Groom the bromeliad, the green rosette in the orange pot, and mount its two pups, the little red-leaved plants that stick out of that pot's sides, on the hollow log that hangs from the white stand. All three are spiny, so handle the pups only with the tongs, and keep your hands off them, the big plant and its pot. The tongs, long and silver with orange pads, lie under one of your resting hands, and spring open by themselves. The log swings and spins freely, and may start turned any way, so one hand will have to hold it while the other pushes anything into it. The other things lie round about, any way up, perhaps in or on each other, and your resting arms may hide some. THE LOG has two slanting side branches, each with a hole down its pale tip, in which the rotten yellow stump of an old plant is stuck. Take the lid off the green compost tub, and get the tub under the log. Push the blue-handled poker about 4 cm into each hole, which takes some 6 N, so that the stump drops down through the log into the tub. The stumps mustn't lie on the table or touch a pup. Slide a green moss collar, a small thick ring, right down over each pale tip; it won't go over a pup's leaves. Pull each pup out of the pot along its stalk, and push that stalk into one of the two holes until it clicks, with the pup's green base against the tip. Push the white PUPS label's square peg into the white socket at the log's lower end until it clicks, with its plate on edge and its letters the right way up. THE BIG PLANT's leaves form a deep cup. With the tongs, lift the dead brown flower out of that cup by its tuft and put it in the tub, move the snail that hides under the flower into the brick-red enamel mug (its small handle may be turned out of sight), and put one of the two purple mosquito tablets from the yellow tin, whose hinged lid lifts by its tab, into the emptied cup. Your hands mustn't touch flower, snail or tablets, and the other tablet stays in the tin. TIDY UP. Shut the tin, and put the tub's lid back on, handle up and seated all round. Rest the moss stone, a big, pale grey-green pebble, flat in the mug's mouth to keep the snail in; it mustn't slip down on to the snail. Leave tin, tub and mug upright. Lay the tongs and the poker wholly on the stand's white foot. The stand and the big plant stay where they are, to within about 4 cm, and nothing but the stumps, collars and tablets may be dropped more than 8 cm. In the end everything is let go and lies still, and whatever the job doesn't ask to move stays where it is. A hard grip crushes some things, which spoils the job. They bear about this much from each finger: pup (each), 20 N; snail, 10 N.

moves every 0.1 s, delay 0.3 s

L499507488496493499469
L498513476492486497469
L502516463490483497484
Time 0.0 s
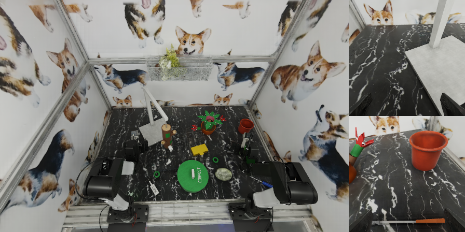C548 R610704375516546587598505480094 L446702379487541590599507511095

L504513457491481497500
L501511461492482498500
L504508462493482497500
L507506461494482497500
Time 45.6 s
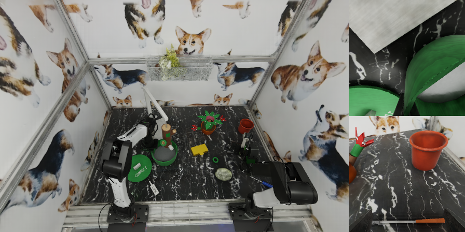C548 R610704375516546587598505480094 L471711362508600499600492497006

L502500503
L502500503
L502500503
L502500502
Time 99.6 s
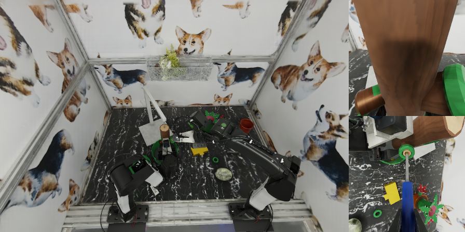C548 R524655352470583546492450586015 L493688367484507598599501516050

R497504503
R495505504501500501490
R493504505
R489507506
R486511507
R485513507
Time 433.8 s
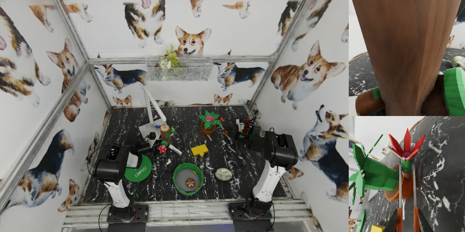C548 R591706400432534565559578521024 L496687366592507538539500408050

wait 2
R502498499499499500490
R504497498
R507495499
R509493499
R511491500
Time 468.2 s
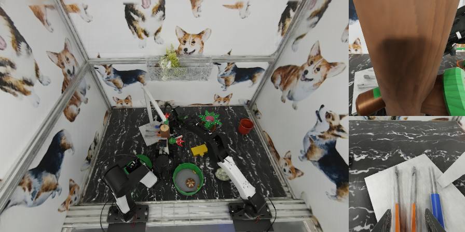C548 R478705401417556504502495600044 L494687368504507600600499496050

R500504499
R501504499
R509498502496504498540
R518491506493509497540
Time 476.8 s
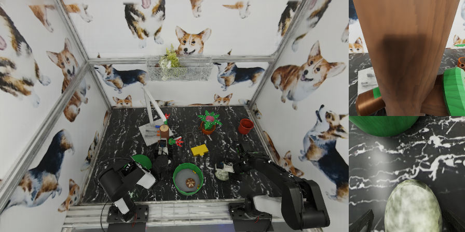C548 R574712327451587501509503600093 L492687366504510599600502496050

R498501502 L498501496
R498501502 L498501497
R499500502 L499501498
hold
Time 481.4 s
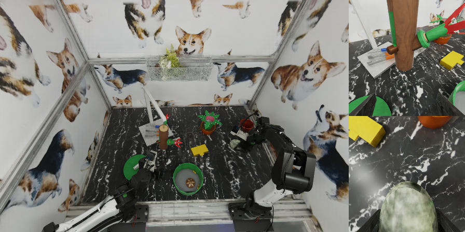C548 R600697368459588524559506580069 L483682338529533590594506467083

R529482537501517500500 L500512488491518506500
R529482537501517500500 L500512487492519506500
R529482537501517500500 L500511487493519505500
R530482538502517500500 L499511488494519505500
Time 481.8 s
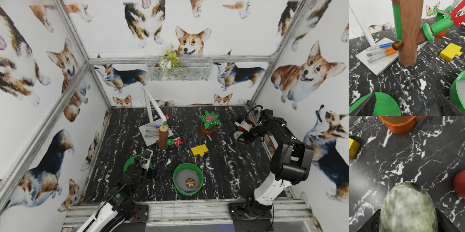C548 R608693381464588530571506570069 L478683338535540585591507459083

R530481537502516500500 L498511488494520506500
R530481537502516500500 L496513489495521506500
R530481537503515499500 L495515489495521506500
R527483532503513499500 L491520490493519506500
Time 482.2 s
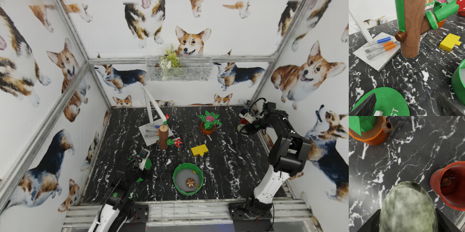C548 R616690392469589534581506558069 L473685337540546579587508451083

R524484527503512499500 L486522491492517506500
R522485525503510499500 L481523493491515505500
R518487519503508499500 L489518493494514503500
R515490516504506499500 L490517492494514501500
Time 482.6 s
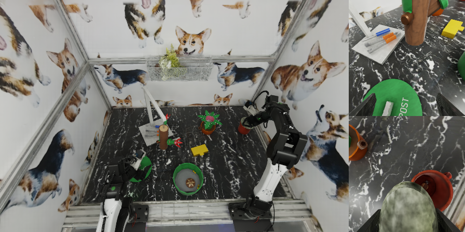C548 R623687404475589539588505547069 L465690337542554573582511444083

R513494512504505499500 L491516493494513500500
R512494512505504499500 L487515494493511499500
R513493514506503498500 L491515494493510498500
R513490514507502498500 L497510493495510498500
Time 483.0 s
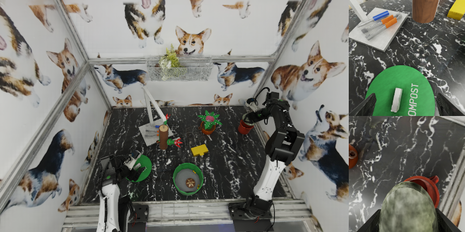C548 R627686409477589540591504541069 L456697337542563565579510439083

R512491513507502498500 L500507493497509497500
R511493511507502498500 L502505494497508497500
R510494510507502498500 L503506494496507496500
R509497509506502498500 L504505494496506495500
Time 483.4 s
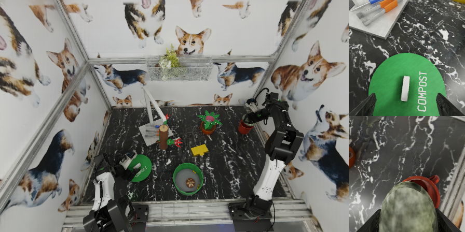C548 R627688409478589539592505540069 L449702337543569558576506435083

R508498507505501499500 L503505493495505495500
R508497506505501499500 L503506493495505495500
R508497506505501499500 L503506493495505495500
R508497506505501499500 L504505493496504495500
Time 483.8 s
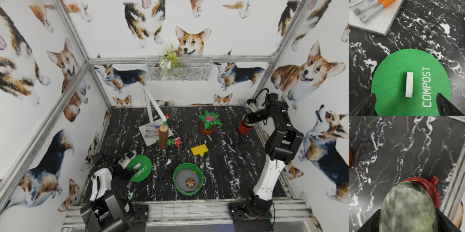C548 R628689410478589540592505539069 L447704337544571555573506432083

R508494506505501498500 L506503492496503495500
R508492507506501498500 L509502492497503495500
R508492507506501498500 L509501493496502494500
R507491507506501498500 L509501493496502494500
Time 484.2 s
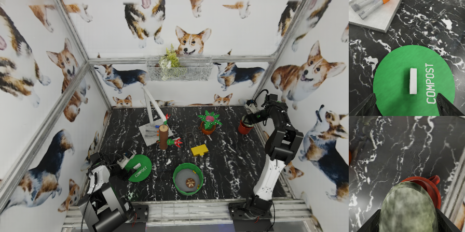C548 R628691410478589540592505539069 L445705338545572553572506431083

R508489507506501498500 L509502493496502494500
R507489506505501499500 L509501493497501494500
R505490504504501499500 L507500495498501495500
R502491503503500499500 L505499498499501497500
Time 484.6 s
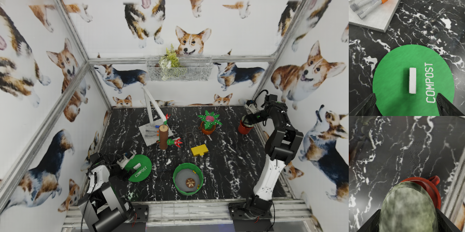C548 R628691410478589541592505539069 L445706337546572552571505430083

R499492502 L503499499
R499492501
R499493501
R498493500
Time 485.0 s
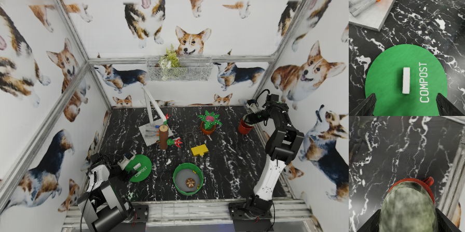C548 R630691411479588543592503538069 L447706336549572549571500429083

R499493500
R499494500
R499496500
hold
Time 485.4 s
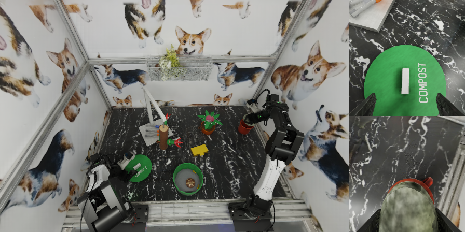C548 R630690412480588543592503538069 L447706335550571549571500429083

hold
hold
R500506502
R501511504
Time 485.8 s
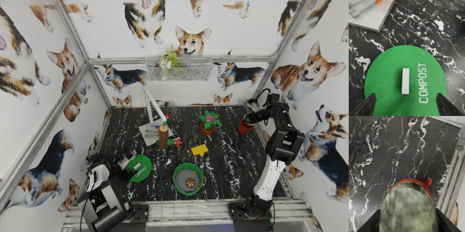C548 R630689412480587544592502538069 L447706336550571549571500429083

R501515506
R501519508
R501520506
R500524504497500501500
R499528502496500501500
R499530501495500502500
R499534499494500502500
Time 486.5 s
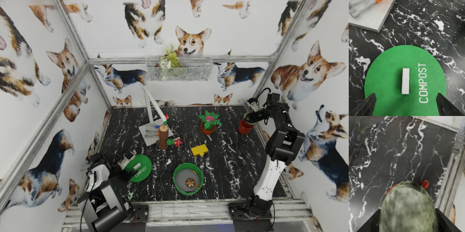C548 R631688413481586547592500538069 L447706336550571549571500429083

R498536498494500502500
R498539497493500502500
R498536497493500502500
R498531499494500502500
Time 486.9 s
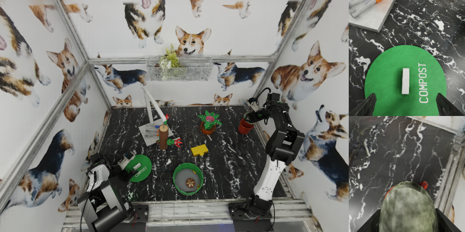C548 R631688414481586548592499538069 L447706336550571549571500429083

R499530500495500502500
R499530499495500502500
R499530499494500502500
R498530498494500502500
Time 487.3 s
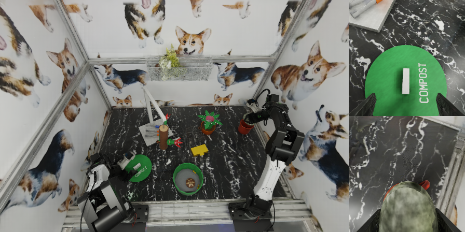C548 R631690413481586547592500538069 L447706336550571549571500429083

R498526498495500502500
R498517498496500501500
R499505500
R499505499
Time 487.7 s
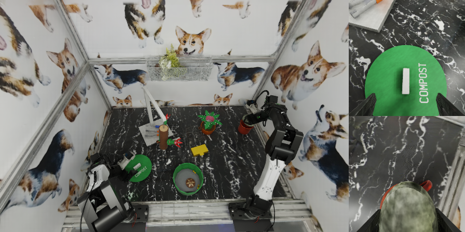C548 R631695413480587544592502538069 L447706336550571549571500429083

R499504499
R499504499
R499504499
R499504499
R499504499
R499504498
R500504497
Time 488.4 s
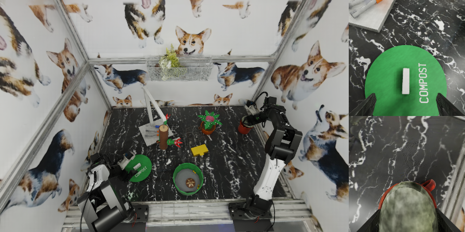C548 R630697413479587544592503538069 L447706336550571549571500429083

R500504497
R500504497
R500504497498500500525 L501509507502500501460
R500504497499500500525 L502517515504500502460
R500501498500500500516 L507524513502501500477
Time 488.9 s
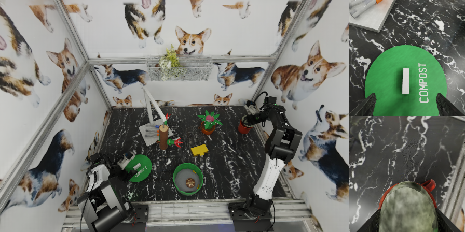C548 R630697414479587544592502538069 L447706336550571549571500429083

R500491501 L512527508499500499500
R500487502504500500500 L512525505498500499500
R500487502504500500500 L512522504
R500480496502499501500 L506516502
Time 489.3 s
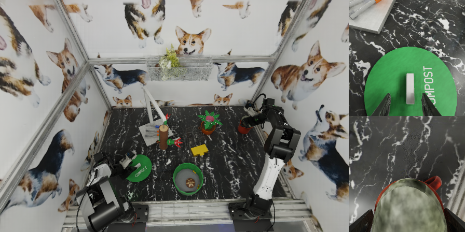C548 R630701412479589540592504538093 L448710339550571550569502428042

R501472489501499501500 L502510501
R502461486 L500506499
R503451486 L501506497
R504445488505499500500 L502506495
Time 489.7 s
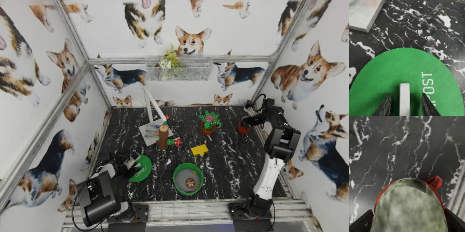C548 R630701412479590539592505538093 L451715340552571548568501427042

R504445488507500499500 L503506494497499499500
R496452480505500499500 L503505495
R488459475503500500500 L502503497
R488472479 L501502498
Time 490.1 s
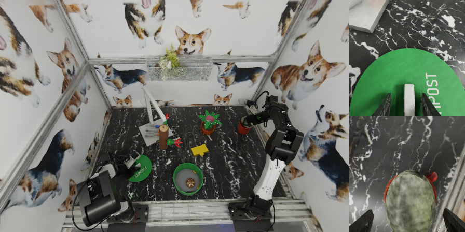C548 R630692408479590539592506538093 L451716341551571550569502428042

R489478479
R488483482
R486484481
R487481484
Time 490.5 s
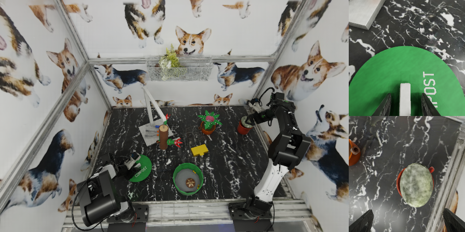C548 R628680402480589542593503538093 L451717340551571549569500428042

R491483490
R493486492502499500500
R493489492
R492489491
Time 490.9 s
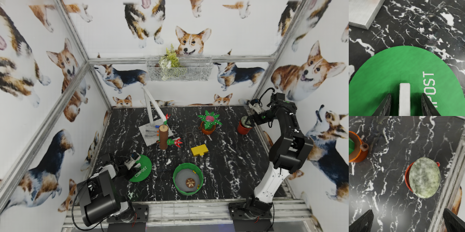C548 R625677397479589541593504538093 L452717340551571548569500428042

R492487491
R493485491
R493486491
R494488492
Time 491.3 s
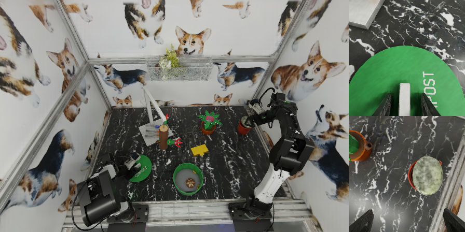C548 R624676395479589541592504538093 L452717340551571548569500428042

R495491494
R496492496
R497493497
R497493498
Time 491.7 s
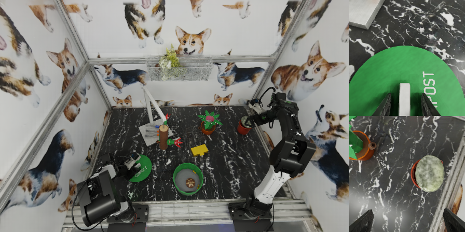C548 R622674394479589541592504538093 L452717340551571548569500428042

R497493498
R497493498
R498493498
R499495499
R499498499
hold
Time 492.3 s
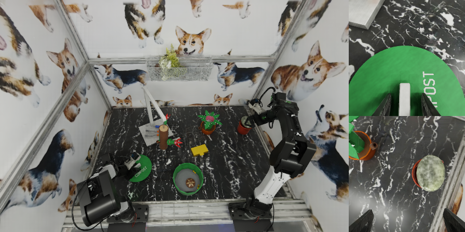C548 R622673393479589541592504538093 L452717340551571548569500428042

hold
L500500500500500500494
L500500500500500500494
L500500500500500500488
L500500500500500500488
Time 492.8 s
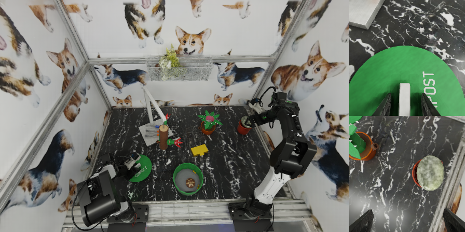C548 R622672393479588542592503538093 L452717340551571548569500428040

L500500500500500500488
L500500500500500500488
L500500500500500500488
L500500500500500500491
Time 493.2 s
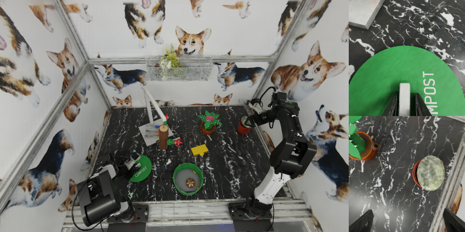C548 R622672393479588542592504538093 L452717340551571548569500428024

L500500500500500500493
L500500500500500500493
L500500500500500500495
L500500500500500500504
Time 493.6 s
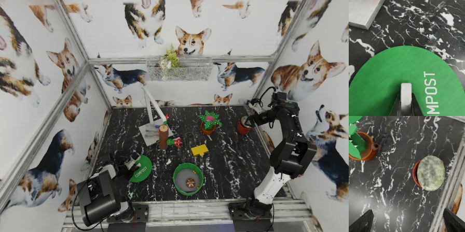C548 R621672393479588542592504538093 L452717340551571548569500428012

hold
hold
hold
hold
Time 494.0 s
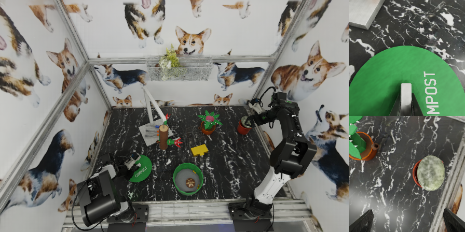C548 R621672393479588542592504538093 L452717340551571548569500428012

L502491496498500498500
L505481492495500497500
L509473490496501498500
L511468492
L518472485498502499500
L526478477495502497500
L521486480495501497500
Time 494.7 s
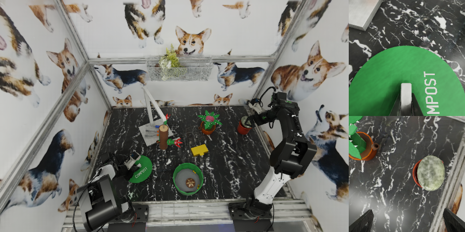C548 R621672393479588542592504538093 L453713338552572546569497427012

L523486479495500498500
L526487476495500499500
L523488480496500500500
L524485484498496500500
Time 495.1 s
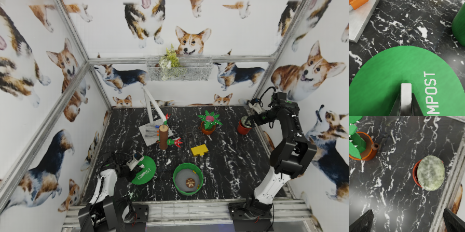C548 R621672393479588542592504538093 L460705333554572544566496425012

L526484488498492501500
L535479491501491501500
L538473496505488500500
L535475502505486497500
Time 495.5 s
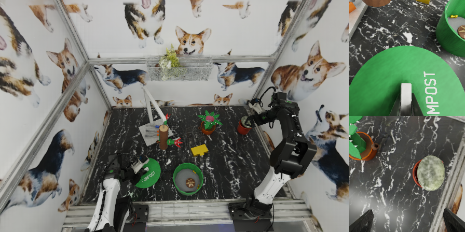C548 R621672393479588542592504538093 L469701327555573541563496423012

L532477509505485496500
L530474515507485494500
L522473519509486494500
L527472518509488493500
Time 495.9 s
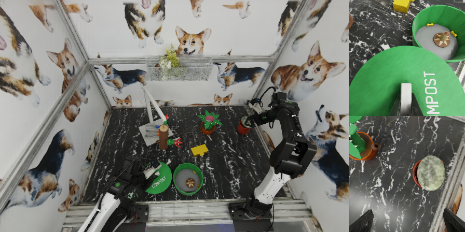C548 R621672393479588542592504538093 L484696319556573539559499419012

L534469516509491491500
L544467512509494490500
L537467513509494490500
L539468515509494490500
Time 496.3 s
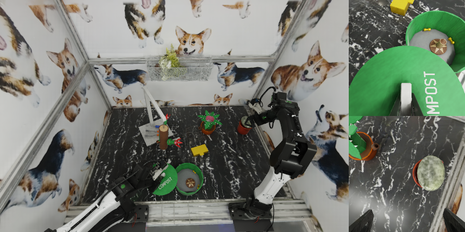C548 R621672393479588542592504538093 L492696318552574541563499422012

L543470514508495490500
L544471513508496491500
L547474514506496491500
L547474517506496491500
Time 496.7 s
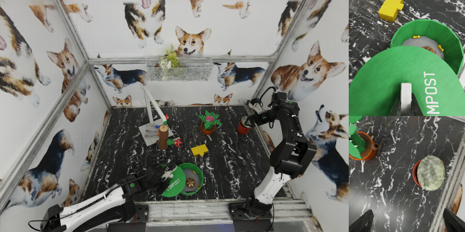C548 R621672393479588542592504538093 L502695316553575540561499421012

L539471517507496490500
L538472517507496490500
L536473517507496490500
L534475516506496491500
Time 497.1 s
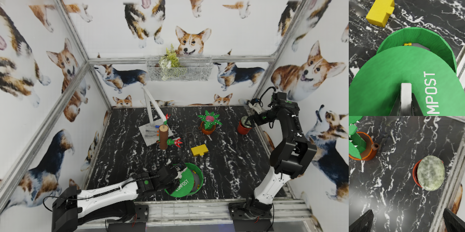C548 R621672393479588542592504538093 L513696316551577538560500420012

L531479515506496491500
L526481514506497491500
L522481512506497491500
L518482511506497491500
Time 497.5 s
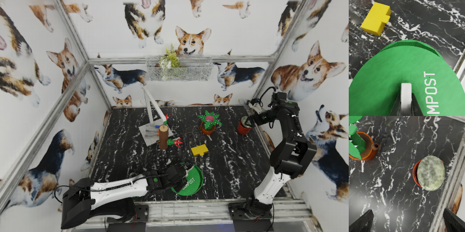C548 R621672393479588542592504538093 L521696318551577539561500421012

L515482510506497491500
L513485510506497492500
L511489509505498493500
L508493508505498495500
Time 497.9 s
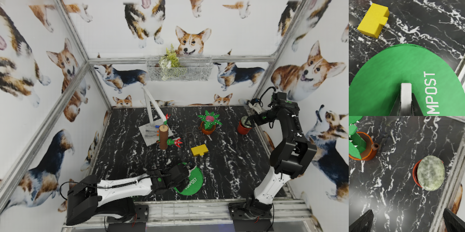C548 R621672393479588542592504538093 L523697319551576539561500421012

L507496507504498495500
L506495507504498496500
L507492507504498495500
L507489507505498495500
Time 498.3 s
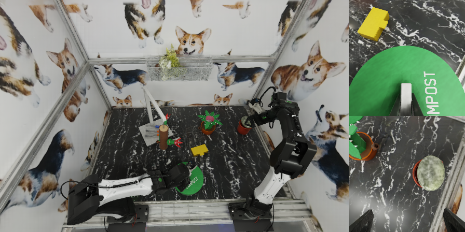C548 R621672393479588542592504538093 L524697319552575540561500421012

L507489507505498495500
L507489507505498495500
L507489507505498495500
L506490506504498495500
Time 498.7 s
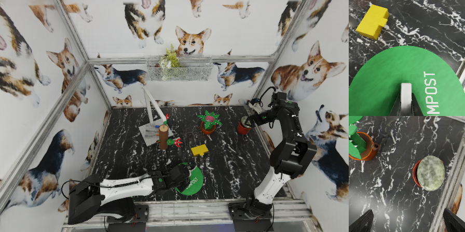C548 R621672393479588542592504538093 L524699319552576540561500421012

L504493505503499497500
L502495503
L501497501
hold
